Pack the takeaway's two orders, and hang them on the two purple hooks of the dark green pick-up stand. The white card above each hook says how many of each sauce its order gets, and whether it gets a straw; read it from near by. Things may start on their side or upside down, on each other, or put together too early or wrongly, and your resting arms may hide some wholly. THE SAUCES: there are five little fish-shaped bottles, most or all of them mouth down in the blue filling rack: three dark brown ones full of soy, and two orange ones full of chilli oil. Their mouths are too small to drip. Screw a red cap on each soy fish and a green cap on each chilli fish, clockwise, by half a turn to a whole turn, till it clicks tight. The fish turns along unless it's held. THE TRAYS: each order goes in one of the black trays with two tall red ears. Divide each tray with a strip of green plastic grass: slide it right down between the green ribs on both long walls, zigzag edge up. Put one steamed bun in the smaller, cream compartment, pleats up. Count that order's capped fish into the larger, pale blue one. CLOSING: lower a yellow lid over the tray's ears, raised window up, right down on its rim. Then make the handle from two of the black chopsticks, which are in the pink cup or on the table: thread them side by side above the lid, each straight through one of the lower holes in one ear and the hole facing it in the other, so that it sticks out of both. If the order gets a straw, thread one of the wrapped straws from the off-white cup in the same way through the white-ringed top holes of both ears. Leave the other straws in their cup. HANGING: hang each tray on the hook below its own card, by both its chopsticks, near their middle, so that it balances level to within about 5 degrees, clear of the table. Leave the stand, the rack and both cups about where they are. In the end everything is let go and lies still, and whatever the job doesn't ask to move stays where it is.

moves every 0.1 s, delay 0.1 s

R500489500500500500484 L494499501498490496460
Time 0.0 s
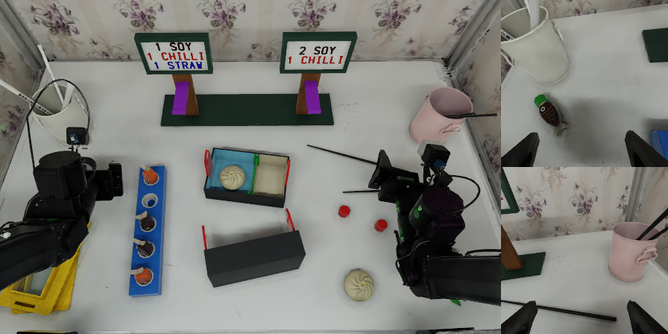C561 R578649341516516597598505483084 L417659342482554583598517510084

R500478500500500500484 L487498503497481492460
R493461500499498500491 L474503507496462486479
R486451502496496500500 L464509509496448482500
R460469501484488498500 L461526505497443484500
R436494499472480497500 L461537497498444487500
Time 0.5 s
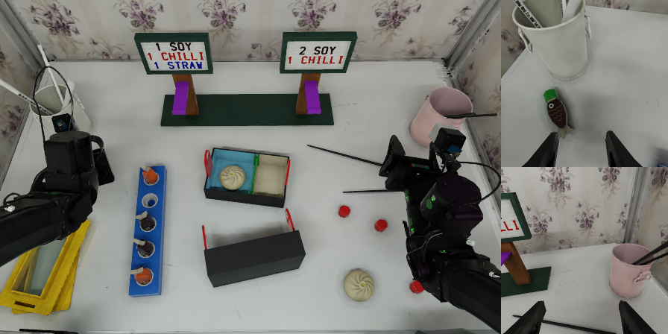C561 R574629342512511599599506487068 L409660348462562569588503547046

R417520496461475494500 L471530490499460493500
R413532492456473491500 L481514489500474497500
R411532489456473490500 L488498493502485500500
R412530487457473489500 L492493498503491502500
R412525484459473488500 L494494500502494502500
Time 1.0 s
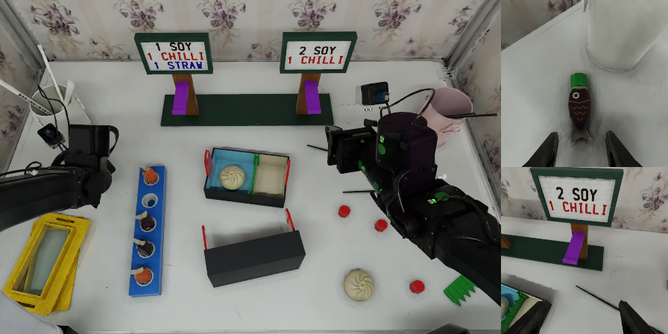C561 R537630345479551583597500524068 L403669346447567552569498572046

R413521482460472487500 L495495499501496503500
R415519480461473486500 L496496500500497502500
R417518478461473485500 L498497500
R432531475462476483500
R448544472464479481500
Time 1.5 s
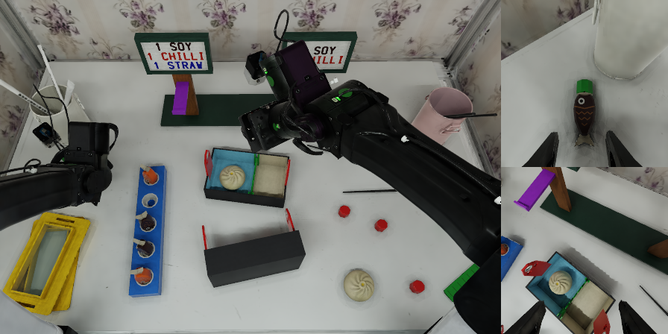C561 R497632349465582545583506555068 L402667346443565551566498575046

R478567469467486480500
R496581471470491480500
R508571474477495483500
R506551483484497488500
R503522488492498494500
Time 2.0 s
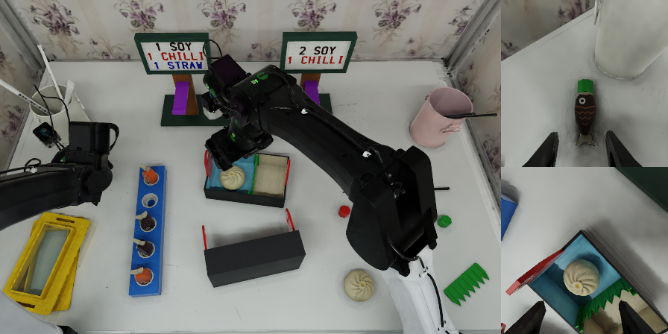C561 R491660343481597511579509561068 L402668346443565550566499575045

R499504493496498498500
R499498494498498499500
R498498494
R499501493498498499500
R499501493498498499500
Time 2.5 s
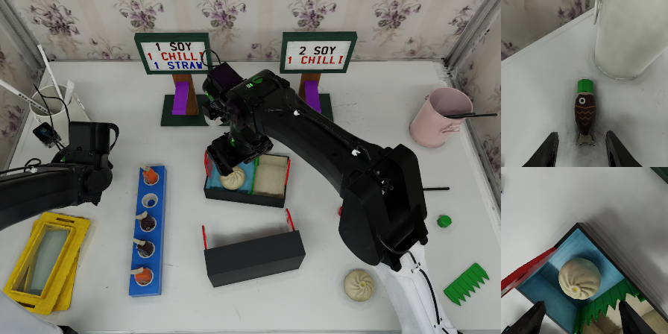C561 R491661342482598510579509561068 L402668346443565550566499575045

R499501494498498499500
R499501495
R499501497
R500503498
R501503499
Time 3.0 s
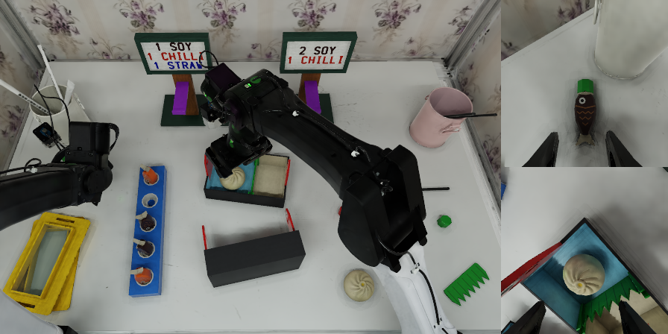C561 R491660341482598508578509562068 L402668346443565550566499575045

R501503500
R501503500
R501503500
R501502500
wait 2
R498510501500498500500
R496517502500497500500
R496517503500497500500
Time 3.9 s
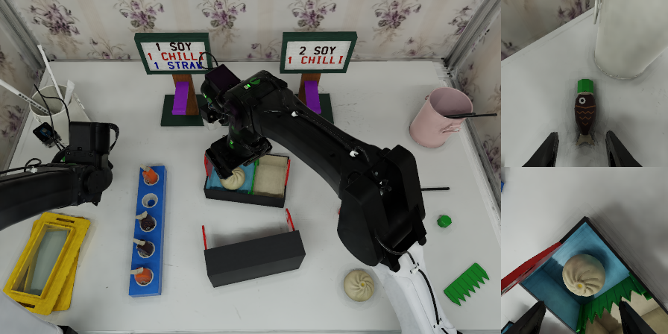C561 R491662341482598507577509563068 L402668346443565550566499575045

R495517503
R494513504
R494511503
R494511503502499502500
R495510502
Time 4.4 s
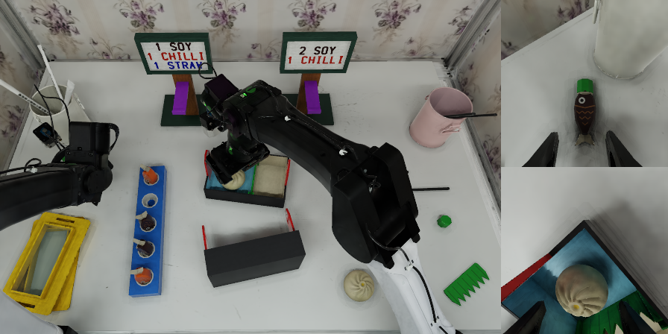C561 R490669341483598506576509564068 L402668346443565550566499575045

R495507503
R494505504
R494507503
R495508502
R496507500
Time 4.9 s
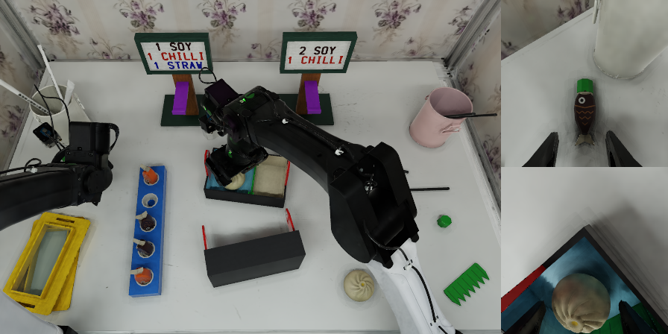C561 R489672342482598507576509564068 L402668346443565550566499575045

R496504501
R497501501
R497500501
R498500501
R498500501
R498500500
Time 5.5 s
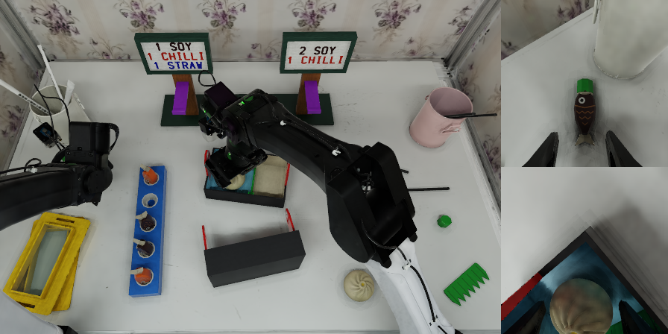C561 R489672342482598508576509565068 L402668346443565550566499575045

hold
hold
hold
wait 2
R500499501500500500495
R500499501500500500495
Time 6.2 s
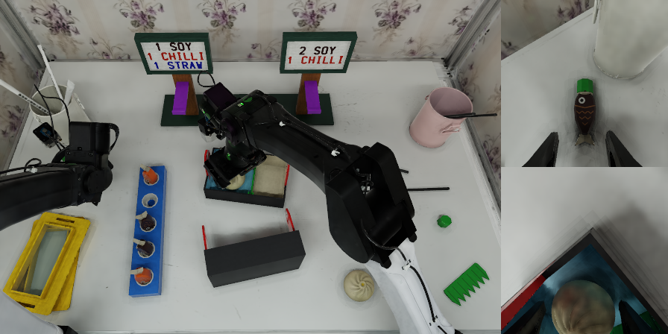C561 R489673342481598508576509565065 L402668346443565550566499575045

R500499501500500500494
R500499501500500500494
R500499501500500500494
R500499501500500500494
R500499501500500500494
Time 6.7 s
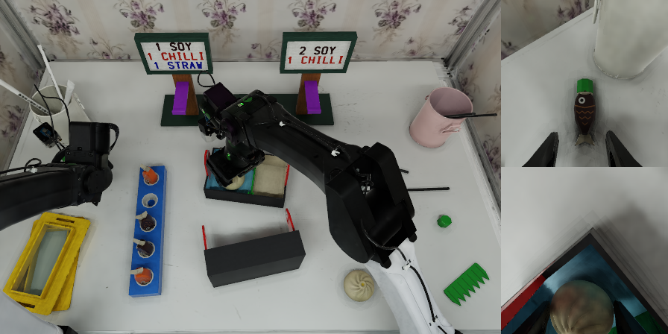C561 R489673342481598508576509565056 L402668346443565550566499575045

R500499501500500500494
R500498500500500500494
R500498500500500500494
R501499500500500500494
R500499500500500500494
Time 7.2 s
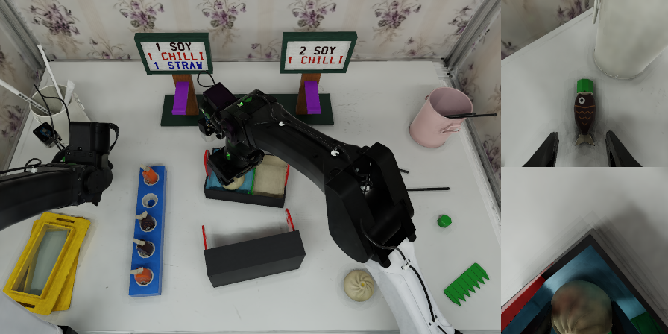C561 R488673342481598507576509565048 L402668346443565550566499575045

R500499500500500500495
R500499500500500500495
R500492500500500500507
R501486500
R501472500
R502462499
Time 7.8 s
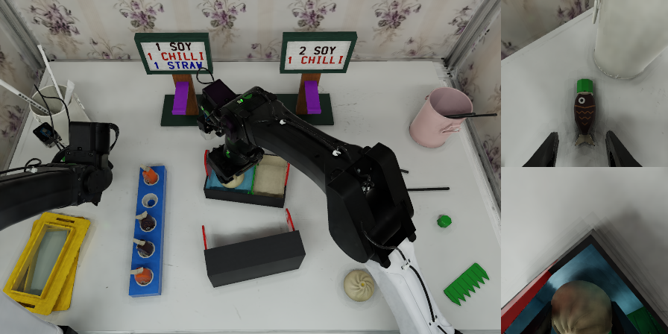C561 R488669342481598508575509565048 L402668346443565550566499575045

R512461496500491496500
R523467493500482491500
R544486487498466482500
R558496486498454476500
R564510488497450475500
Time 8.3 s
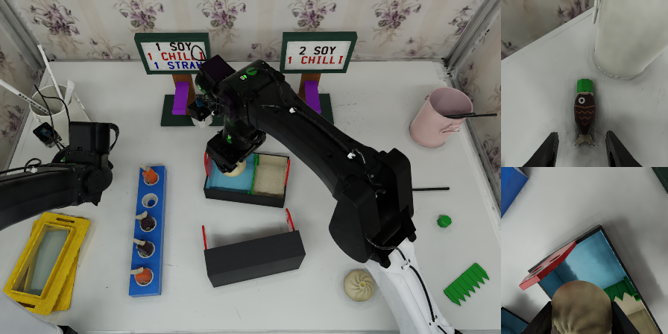C561 R495657340489599504551502586048 L402668346443565550566499575045

R564515491497449476500
R547522493497462483500
R528519497500475491500
R515517500502486496500
R513525500501493496500
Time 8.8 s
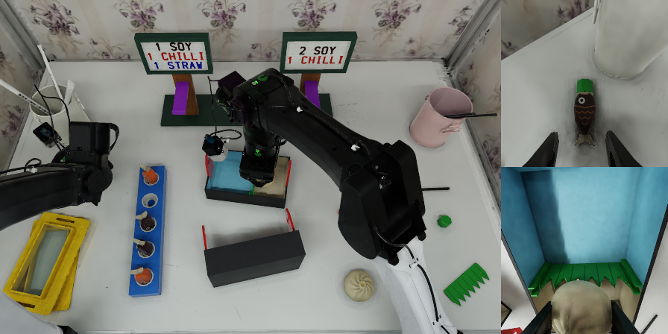C561 R506664338501600500517499599048 L402668346443565550566499575045

R512527500500497495500
R511528499499499495500
R511527498497500494500
R511525498497500495500
R509522498497500495500
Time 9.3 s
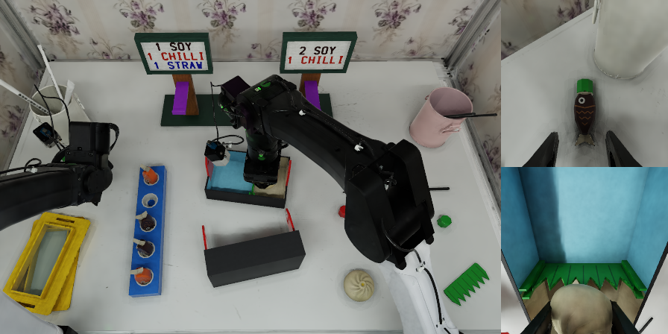C561 R507666338503600502513497599048 L402668346443565550566499575045

R509522498497500496500
R508515499498501497500
R507507500
R506502501
R505501501
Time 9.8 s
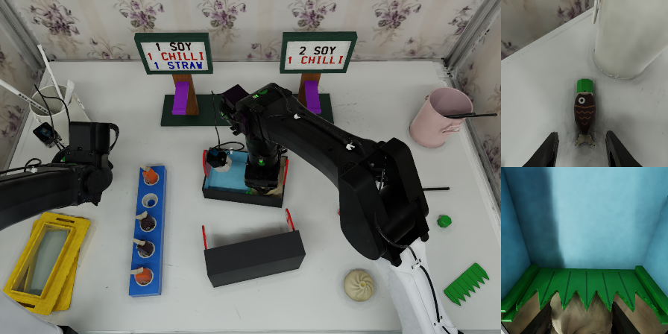C561 R508672338505600500514499599048 L402668346443565550566499575045

R503500500
hold
hold
hold
R500499499500500500518
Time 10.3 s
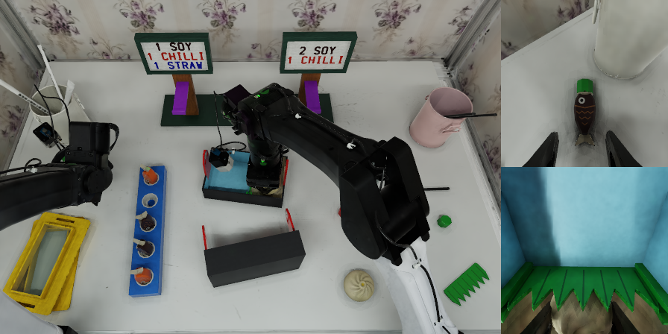C561 R509672338505600500514499599048 L402668346443565550566499575045

R500499499500500500518
R500499499500500500511
hold
R500498500
R499498500
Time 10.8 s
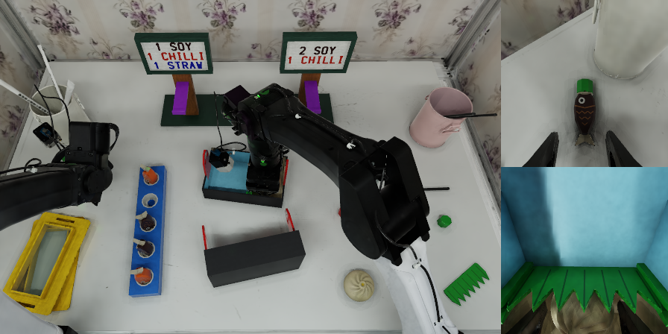C561 R510673338506600500514500599065 L402668346443565550566499575045

R500489500
R500481500
R500462500
R499446501502500501500
R500432500509500506500
R503426496514500510500
R503420494521504519500
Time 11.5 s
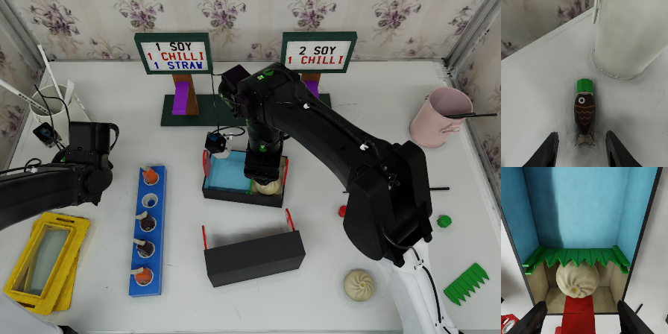C561 R509656338502600505514495599065 L402668346443565550566499575045

R498416500528507529500
R494434504524521540500
R489452509516533549500
R484473511501542557500
R479482511491545562500
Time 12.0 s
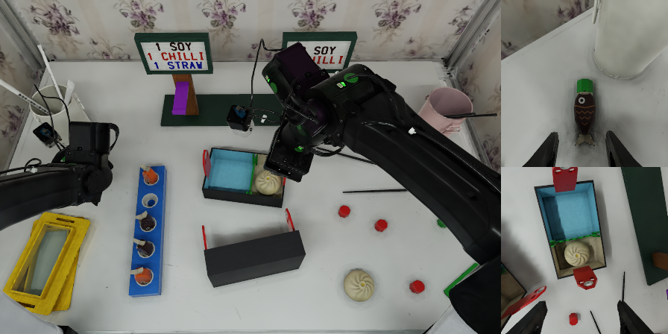C561 R515636332471591531545485588065 L402668346443565550566499575045

R477480509484542566500
R476473508481539568500
R476466506477533568500
R477462505475527567500
R479461504472519564500
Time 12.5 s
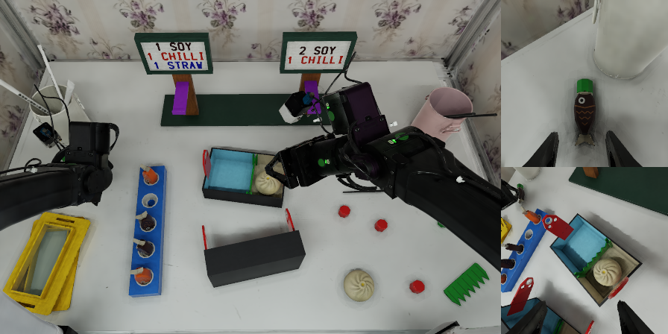C561 R514640331433566535573551545065 L402668346443565550566499575045

R482461501470513561500
R485459499469505556500
R488459496469500552500
R490463495468493546500
R493469491466488541500
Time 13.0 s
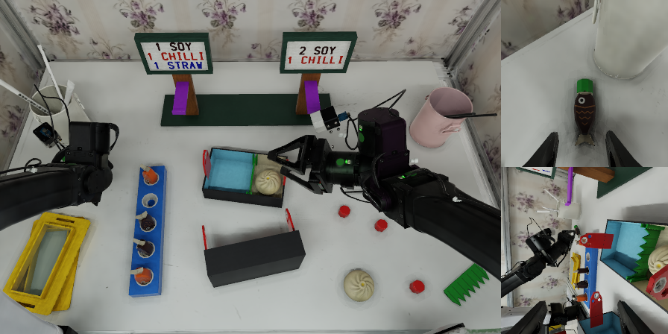C561 R512637330408529527529596498065 L402668346443565550566499575045

R495472489467483533500
R498473486468480527500
R499476487478482519500
R500481488486485513500
R500484491495490508500
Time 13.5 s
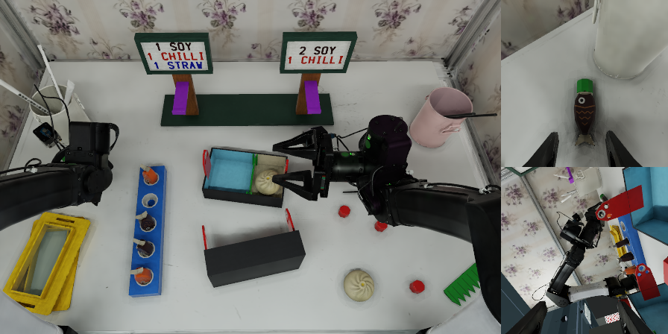C561 R511634328400505506502590457065 L402668346443565550566499575045

R500487494501493505500
R500490496504496503500
R500492498505498502500
R500494500505498501500
R501495500505499501500
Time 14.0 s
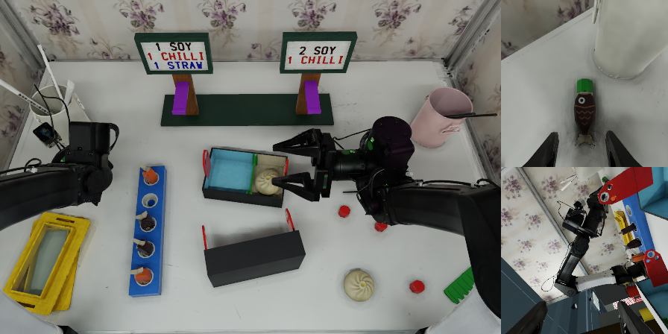C561 R511632326400502501501589454065 L402668346443565550566499575045

R500495500505499501500
R500495501505500501500
R500496502503500501500
R500497502
R500498502
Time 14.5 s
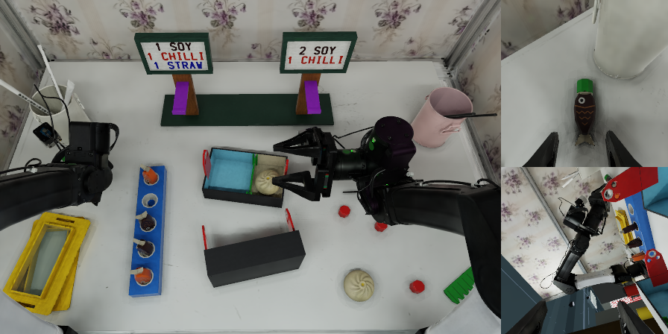C561 R511631326400501500501591458065 L402668346444565550566499575045

hold
hold
hold
hold
hold
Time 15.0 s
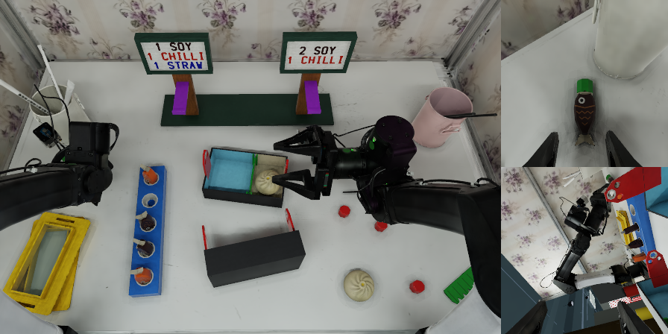C561 R511630326400501501501591458065 L402668346444565550566499575045

hold
L496505504500501499500
L492510508499502498500
L493510508
L491509509
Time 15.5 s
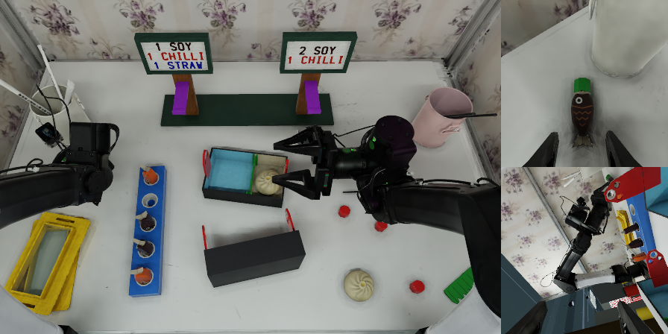C561 R511630326400501501501591458065 L402671347445567550567500574045

L491505511
L491504513
L491503513
L492500514503500499500
L493498513503500499500
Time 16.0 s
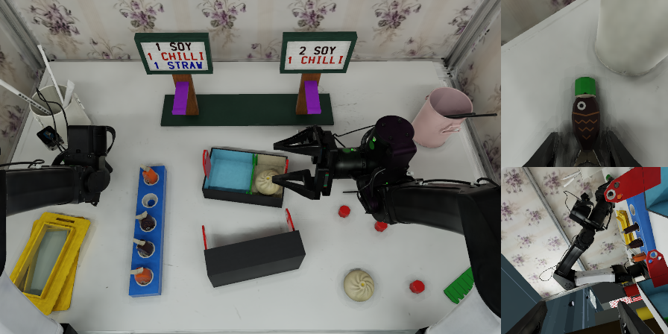C561 R511630326400501501501591458065 L399675348446568549568501573045

L493498512503500499500
L492499511503500499500
L492500511
L493498510
L495498508
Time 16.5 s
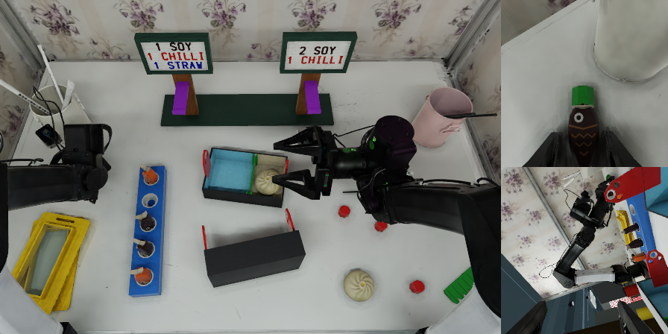C561 R511630326400501501501591458065 L398676351446567551568500573045

L497498506
L497498505
L497498505
L497498505
L497498504
L498498502
L499499501
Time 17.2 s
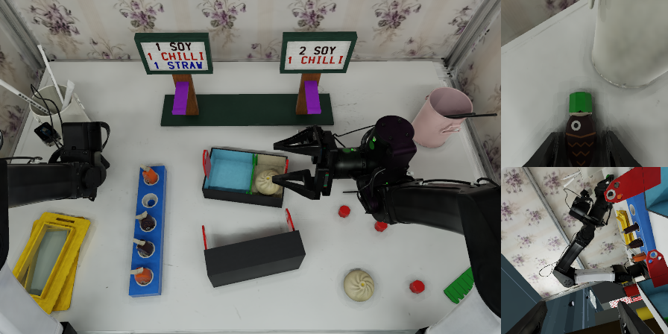C561 R511630326400501501501591458065 L397676352447567551568498573045

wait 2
R500501500500500500495 L500499501501500501495
R500501500500500500495 L500499501501500501495
R500500500500500500490 L499499501500500500490
R500500500501500500490 L500500500500500500490
R500500500501500500490 L500500499500500500490
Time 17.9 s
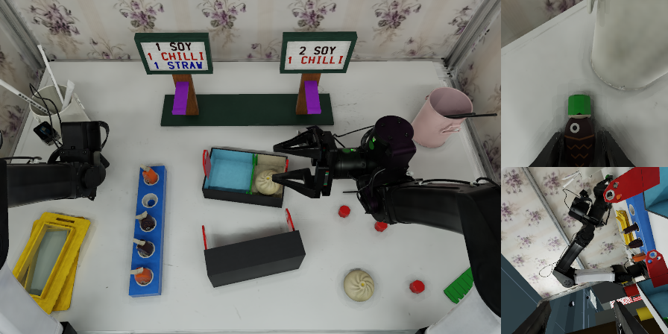C561 R511631326400501501501590457053 L397675352447567552568498573033

R500499500501500500490 L500501499499500500490
R500499500501500500491 L500501499499500500490
R500500500501500500495 L500501499499500500490
L500501499499500500495
L500501499499500500495
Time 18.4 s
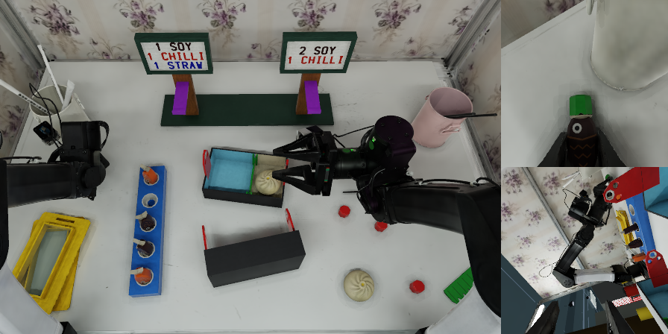C561 R511631326400501501501591458042 L397675352447567552568498573027

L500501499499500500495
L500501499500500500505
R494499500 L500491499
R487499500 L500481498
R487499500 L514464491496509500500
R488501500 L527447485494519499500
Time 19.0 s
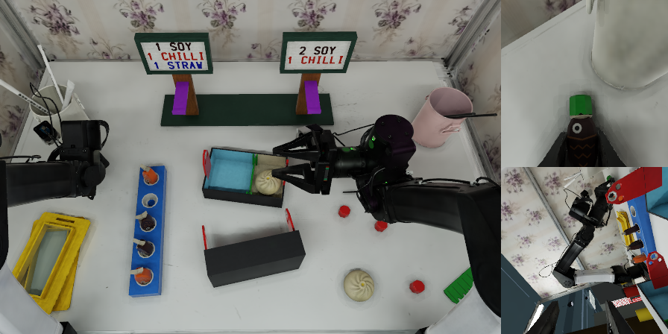C561 R509630327400501501501591459042 L397674351447569550569501572027

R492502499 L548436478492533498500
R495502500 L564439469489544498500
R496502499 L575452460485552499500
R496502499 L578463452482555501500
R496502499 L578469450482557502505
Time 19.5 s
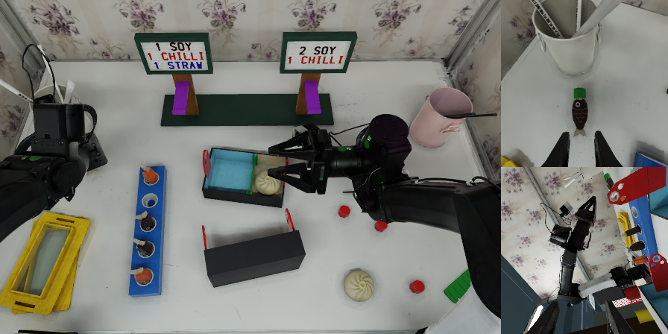C561 R508630327400501501501591459042 L418646342476572565595503532023

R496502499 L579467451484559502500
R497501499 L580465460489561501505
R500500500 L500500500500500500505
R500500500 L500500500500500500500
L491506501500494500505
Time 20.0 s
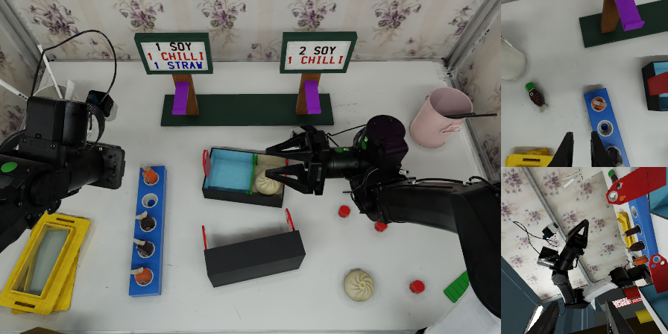C561 R507631327400501501501591459042 L434639334501580560599506490015

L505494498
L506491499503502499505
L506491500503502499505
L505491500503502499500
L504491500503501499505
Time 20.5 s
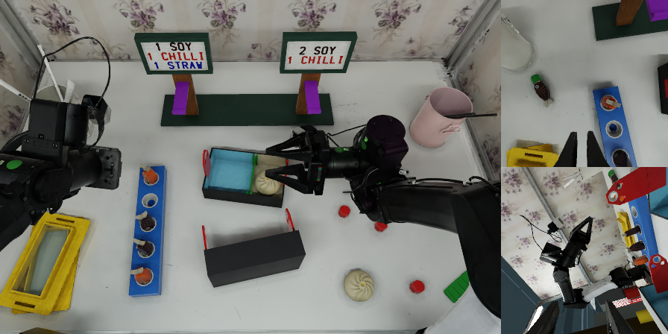C561 R507631327400501501501591459042 L434640333501580559599507489007

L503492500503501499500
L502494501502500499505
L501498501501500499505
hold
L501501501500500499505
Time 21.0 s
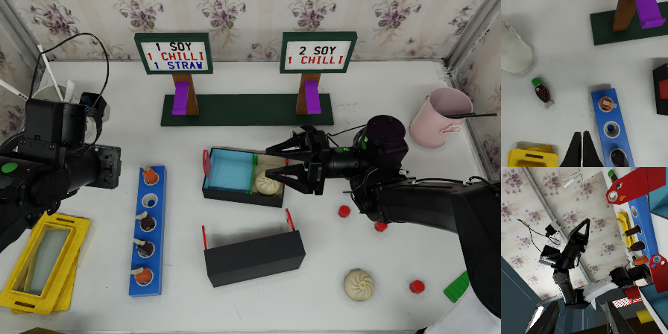C561 R507631327400501501501591458042 L434638333502579561599507489000

hold
L491510505503494499540
L483520509505488499540
L466542516510478498528
L451557521513468498505
L442563527516463498500
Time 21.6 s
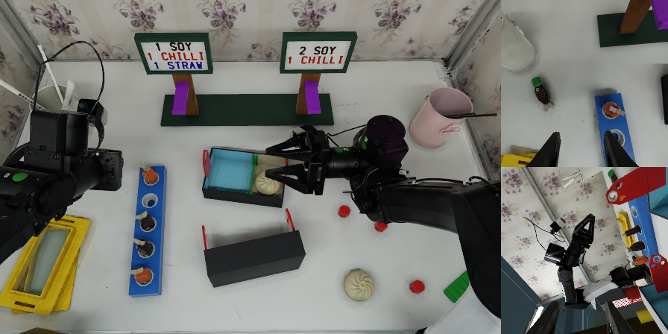C561 R507631327400501501501591458042 L429648335495576565600505503044

L442556532519462498500
L453535530520468499500
L463517526520475500500
L477501518516483500500
L484497509511489501500
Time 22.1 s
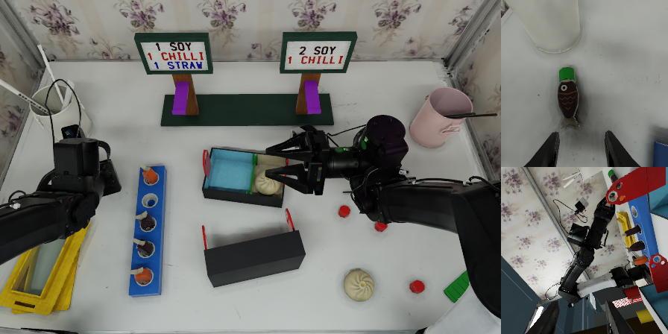C561 R507631327400501501501591458042 L415666344473567570593500536044

L488500502506493501500
L490505497502495501500
L491508494500495501500
L491511492498496501500
L492510493498496501500
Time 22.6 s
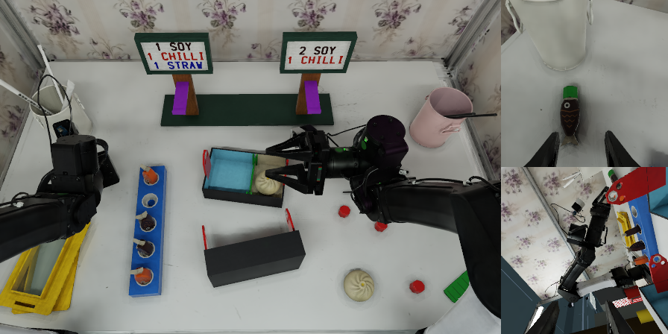C561 R507631327400501501501591458042 L413664346470562573592497540044

L495507495498498501500
L498503498
hold
hold
hold
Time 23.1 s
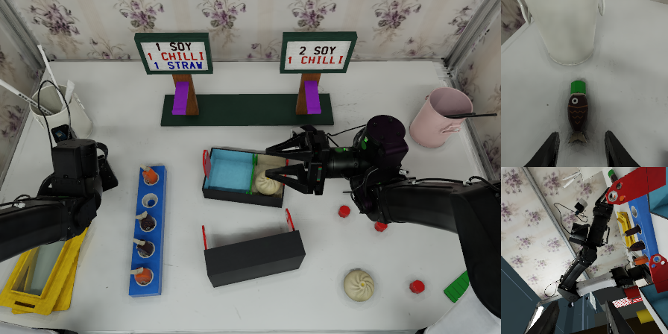C561 R507631327400501501501591458042 L412666345468562571591499542044

hold
L496508502498500500500
L491514504496500500500
L490517509496501500500
L493513515
L498504520502504499500
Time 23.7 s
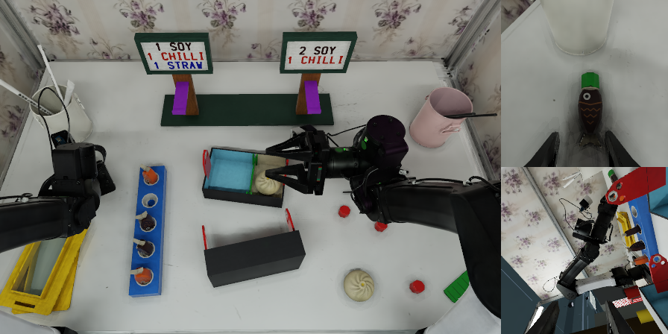C561 R507631327400501501501591458042 L407673344466567566590502544044

L500498522504504499500
L500496521504504499500
L501497519504504500500
L501498518503503500500
L502498516503503500500
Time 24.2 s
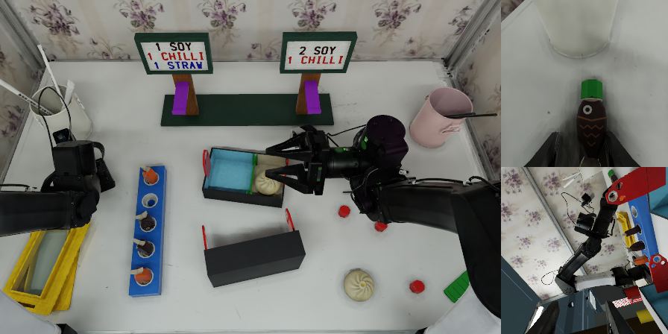C561 R507631327400501501501591458042 L406676348466566567590501544044

L501499514502503499500
L501501512501503499500
L502501509500503499500
L503501507499503499500
L504501505499503499500
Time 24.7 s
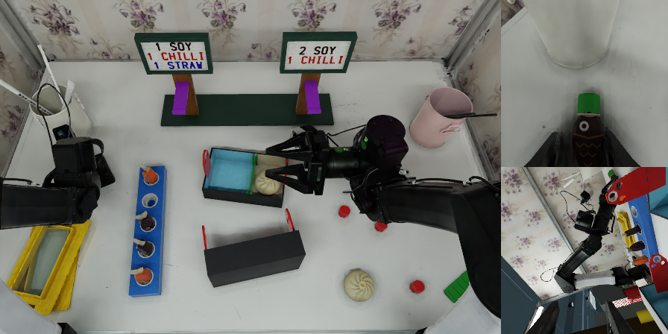C561 R507631327400501501501591458042 L405676351466564569590500544044

L504501505499503499500
L504501505499503499500
L504501505499503499500
L503501503499503499500
L503501501
hold
